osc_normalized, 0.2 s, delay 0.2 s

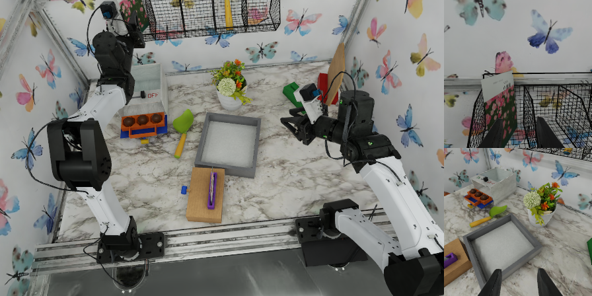R 256 -193 270, 69 59 -41, 64 -77 -2, 39. L 575 239 402, 97 -12 23, -13 -99 2, 37. Camera -170 22 860, 51 -3 -86, -9 -100 -3

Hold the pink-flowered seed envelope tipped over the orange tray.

[0.008, -0.004, -0.005, -0.004, 0.007, -0.002, 0.15, 0.000, -0.003, 0.000, 0.000, 0.000, 0.000, 0.24]
